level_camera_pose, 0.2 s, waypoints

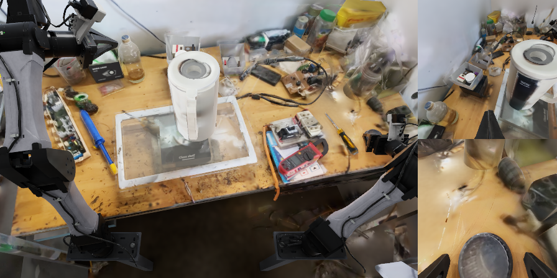R 629 878 506, -1 58 81, 100 0 1, 86. L -236 500 550, 75 43 50, 51 11 -85, 0. Camera 903, 1 87 49, 100 -1 0
R657719377499558581600500501086 L441625387575543550551511415000

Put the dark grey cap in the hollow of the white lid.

R657720377499558581600500501046 L441625388575543551552510415000
